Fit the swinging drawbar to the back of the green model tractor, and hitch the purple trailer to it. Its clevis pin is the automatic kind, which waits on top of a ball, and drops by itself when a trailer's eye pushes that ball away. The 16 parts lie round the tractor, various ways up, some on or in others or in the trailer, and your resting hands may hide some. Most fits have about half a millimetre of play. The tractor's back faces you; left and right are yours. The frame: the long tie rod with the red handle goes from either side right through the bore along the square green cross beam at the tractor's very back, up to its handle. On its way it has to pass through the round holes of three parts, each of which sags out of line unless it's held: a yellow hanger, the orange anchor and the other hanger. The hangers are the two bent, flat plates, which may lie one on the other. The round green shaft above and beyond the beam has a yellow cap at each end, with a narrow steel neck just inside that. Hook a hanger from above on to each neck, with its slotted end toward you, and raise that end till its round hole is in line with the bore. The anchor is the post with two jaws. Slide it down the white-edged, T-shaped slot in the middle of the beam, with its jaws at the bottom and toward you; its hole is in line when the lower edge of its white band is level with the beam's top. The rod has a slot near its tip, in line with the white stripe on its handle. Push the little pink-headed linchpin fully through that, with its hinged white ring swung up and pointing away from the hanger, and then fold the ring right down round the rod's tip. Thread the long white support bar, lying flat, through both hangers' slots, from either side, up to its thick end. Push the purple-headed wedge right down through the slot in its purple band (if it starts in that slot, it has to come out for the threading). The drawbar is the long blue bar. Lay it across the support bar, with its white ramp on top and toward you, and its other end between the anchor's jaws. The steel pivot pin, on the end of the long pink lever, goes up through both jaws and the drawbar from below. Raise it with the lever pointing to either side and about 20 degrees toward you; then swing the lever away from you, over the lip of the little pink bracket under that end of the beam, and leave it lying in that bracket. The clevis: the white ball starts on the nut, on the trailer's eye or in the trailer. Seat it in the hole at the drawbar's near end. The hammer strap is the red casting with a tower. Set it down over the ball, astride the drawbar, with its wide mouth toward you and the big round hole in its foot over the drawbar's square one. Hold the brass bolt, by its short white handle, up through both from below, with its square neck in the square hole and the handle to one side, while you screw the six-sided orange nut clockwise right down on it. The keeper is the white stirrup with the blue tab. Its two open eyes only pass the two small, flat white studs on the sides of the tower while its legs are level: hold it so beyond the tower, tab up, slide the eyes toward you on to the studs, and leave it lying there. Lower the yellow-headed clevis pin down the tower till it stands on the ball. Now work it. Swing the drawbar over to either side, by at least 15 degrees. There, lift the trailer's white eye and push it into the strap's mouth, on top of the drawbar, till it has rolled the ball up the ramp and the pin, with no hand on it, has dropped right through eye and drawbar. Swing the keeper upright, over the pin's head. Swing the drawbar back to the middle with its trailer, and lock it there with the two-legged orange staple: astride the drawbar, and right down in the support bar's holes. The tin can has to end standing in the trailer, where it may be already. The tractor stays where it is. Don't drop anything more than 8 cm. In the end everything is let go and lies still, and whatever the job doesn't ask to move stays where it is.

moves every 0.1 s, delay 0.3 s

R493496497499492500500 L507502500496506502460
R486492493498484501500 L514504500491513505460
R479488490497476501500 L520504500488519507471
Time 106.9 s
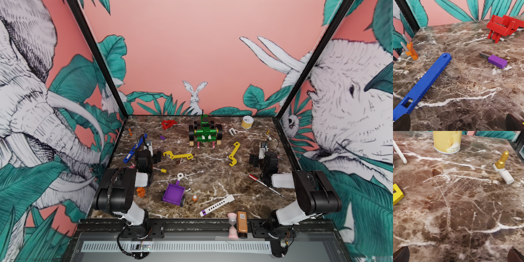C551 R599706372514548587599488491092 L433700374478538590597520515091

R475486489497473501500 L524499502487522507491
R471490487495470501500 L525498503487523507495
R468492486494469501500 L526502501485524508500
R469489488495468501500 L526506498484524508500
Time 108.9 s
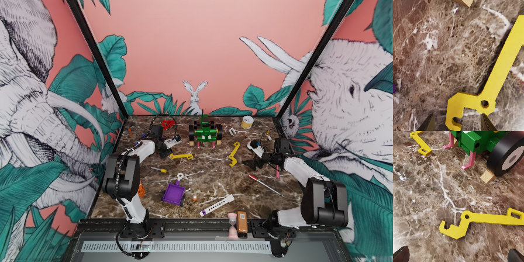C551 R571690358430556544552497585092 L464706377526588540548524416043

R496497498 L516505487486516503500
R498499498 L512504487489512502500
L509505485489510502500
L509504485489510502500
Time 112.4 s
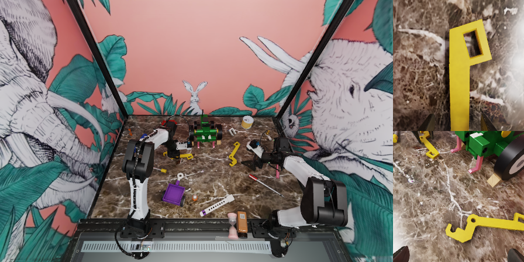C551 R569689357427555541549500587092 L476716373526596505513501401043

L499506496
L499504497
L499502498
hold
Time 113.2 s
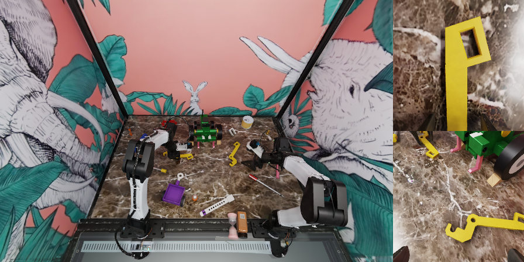C551 R569689357427555541549500587092 L476717373526596504512501401043

L500499500500500500460
L500499500500500500460
L500499500500500500480
L500499500500500500483
L500499500500500500483
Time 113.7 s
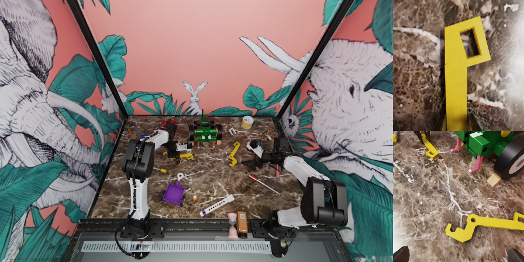C551 R569689357427555541549500587092 L476717373526596504512501401019

L500499500500500500483
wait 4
R490484494495506500460 L500487500
R481467488490512499460 L500474500
R473457483486517499460 L506463497503503496490
R475458483482522499479 L513456497508507492490
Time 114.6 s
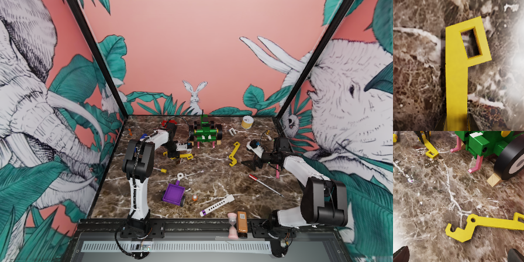C551 R569689357428555541549500587083 L476717372526596504512501401018

R478470484477525499488 L521457491512511488490
R481481483474527498500 L527463488515515485490
R492493489479522498500 L522477490511512488490
R493494489481523498500 L524481494513513487490
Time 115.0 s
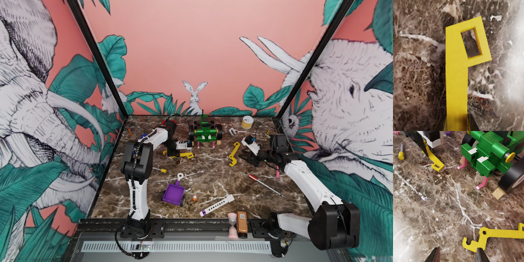C551 R558674352432559544557503582033 L478711371529595505510502401018

R490492488481524497500 L526479497516514485490
R481487485481525497500 L530475494518517483490
R479485486481526497500 L534469494521518481490
R483494487480529497500 L536467496522519480490
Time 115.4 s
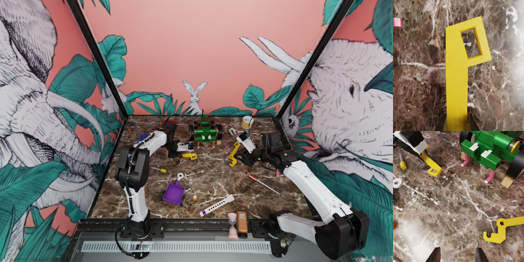C551 R552669347441568543570516570032 L483705366541591508500509400018

R484503487478530495500 L535468494522519479490
R484508486478530495500 L535468495522519479490
R484508487480529495500 L535468494522519479490
R484514487481529495500 L535467493522519479490
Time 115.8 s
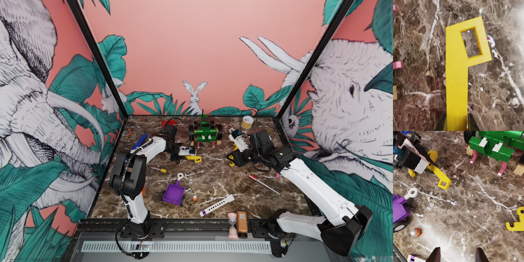C551 R541662340449576541580525554032 L492701361556582512487523403018

R483519487481529494500 L535466493523519479490
R491517493487523495500 L535465492523519478490
R500512499492517496500 L535464491523519478490
R507505504497511498500 L534463491523519478490
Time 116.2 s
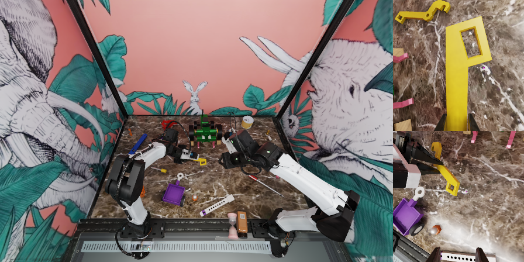C551 R532664333460585535590530531032 L501697357571570512477539411018

R506502505499507498500 L533463490523519478490
R504501505500505498500 L533462489523518478490
R504501505500504498500 L532463488523518478490
R503501505501503498500 L523467493519514482490
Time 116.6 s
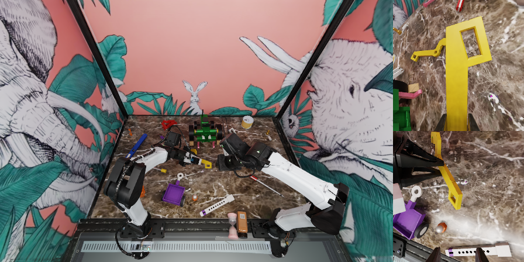C551 R530667331467589531594530516032 L510692353584554508471556423018

R502501504 L520469494518513483490
R501502503 L519472494516512485490
R500501502 L519477491515512486490
L515483493512509489490
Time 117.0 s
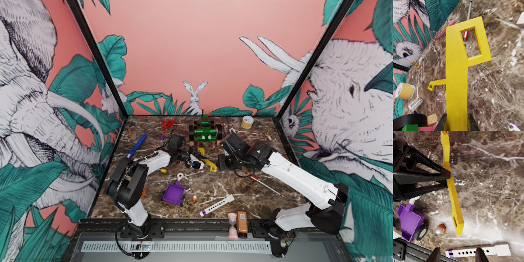C551 R530667332469589533595529513032 L518686349592539502471571436018

L512487495510507490490
L510490497509506491490
L510490496508506492490
L510490496507506493490
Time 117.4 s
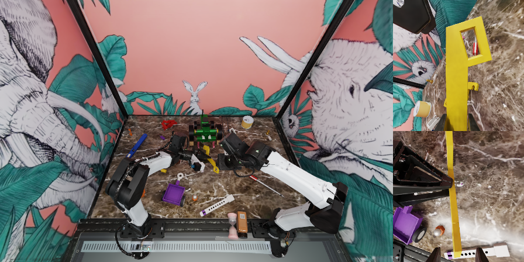C551 R531667332470589533595528512032 L523680347596529496474581447018

L510490496507506493490
L510491496506506493490
L509492497506505493490
L506493498505503495490
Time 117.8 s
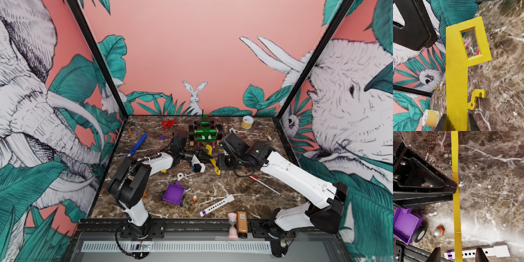C551 R531667332470589533595528512032 L525678345597524493476585454018

L504493499504502496490
L502495500502501497490
L502496500502501498490
L502497500
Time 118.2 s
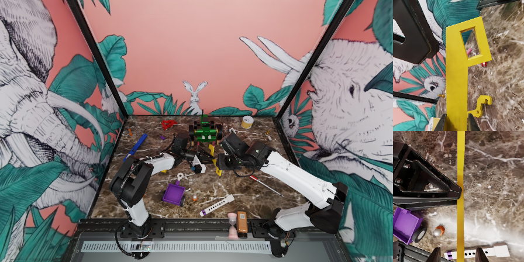C551 R531667332470589533595528512032 L527677344597520490477588458018

L502497500
L501498500
hold
hold
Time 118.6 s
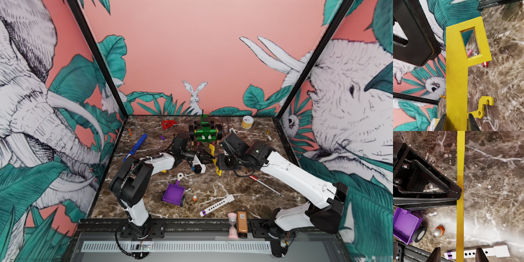C551 R531667332470589533595528512032 L528676344598519489478589459018

hold
hold
hold
hold
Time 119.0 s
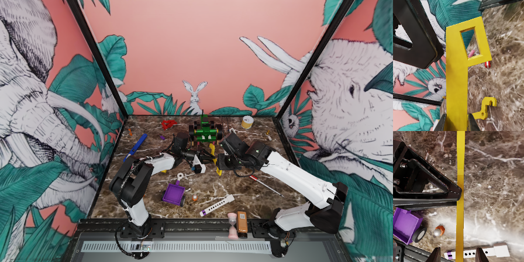C551 R531667332470589533595528512032 L528675344598518489479590461018

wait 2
R498506502
R497511504501500501500
R496514506
R497517505
R497515505
R497515505
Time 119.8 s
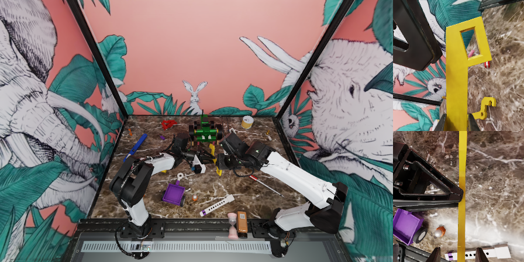C551 R530668333469589534595528512032 L528676344598518489479589460018

R497516505500500499500
R498518505
R499517505
R500514504
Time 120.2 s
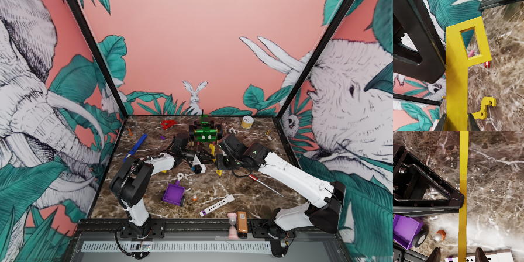C551 R529670334468588534595529512032 L528676344598518489479589460018

R500511503
R501510502
R502510501
R502510501
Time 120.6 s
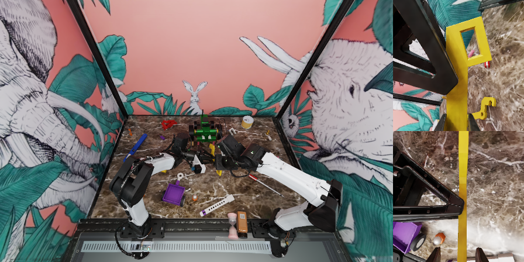C551 R528672335468588534595529512032 L528676344598518489479589460018

R502510500
R502508500
R501505501
R500502501
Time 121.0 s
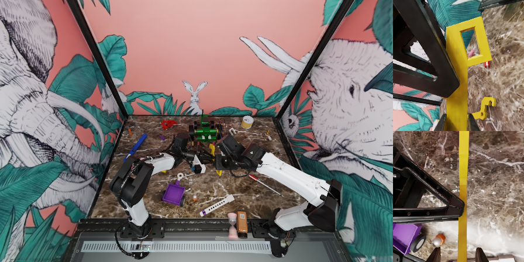C551 R528673335468588534595529512032 L528676344598518489479589460018

hold
hold
hold
hold
